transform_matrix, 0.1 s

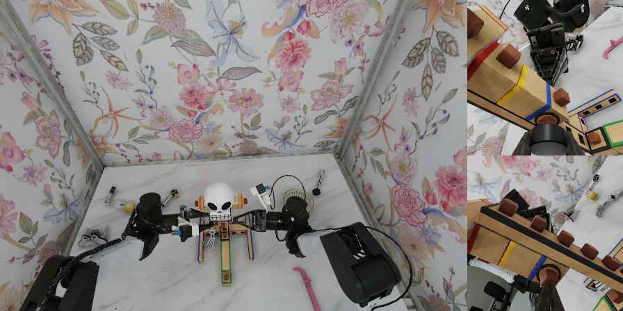R 328 -45 176, 12 99 0, 50 -6 -87, 0. L 330 42 177, 11 -98 -15, -73 3 -69, 32. Camera -60 -28 866, 70 -3 -72, -6 -100 -2
right matrix: 0.860 0.496 0.118 0.328 -0.102 -0.060 0.993 -0.045 0.499 -0.866 -0.001 0.176; gripper: 0.000
left matrix: -0.678 -0.727 0.105 0.330 -0.182 0.027 -0.983 0.042 0.712 -0.686 -0.151 0.177; gripper: 0.032

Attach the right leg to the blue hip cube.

right matrix: 0.861 0.494 0.118 0.328 -0.102 -0.060 0.993 -0.045 0.497 -0.867 -0.001 0.176
left matrix: -0.686 -0.721 0.099 0.330 -0.175 0.031 -0.984 0.038 0.706 -0.693 -0.148 0.178; gripper: 0.000
